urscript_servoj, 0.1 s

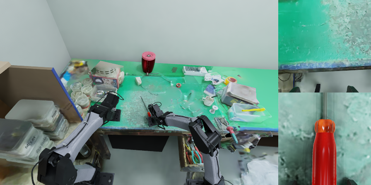R joints 39 122 79 -17 9 13, 398 -11 16, 47 19 -86, 40 -92 1, 57. L joints -17 75 65 -51 -8 -15, 316 241 183, 50 0 -87, 0 -100 0, 54. Camera -105 77 868, 67 2 -74, 6 -100 3
servoj([0.6880, 2.1225, 1.3822, -0.3033, 0.1586, 0.2276]) # right
rq_move(96) # right
servoj([-0.2997, 1.3097, 1.1362, -0.8847, -0.1331, -0.2627]) # left
rq_move(106) # left

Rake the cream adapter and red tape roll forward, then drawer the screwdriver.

servoj([0.6880, 2.1225, 1.3821, -0.3033, 0.1573, 0.2269]) # right
rq_move(109) # right
rq_move(103) # left
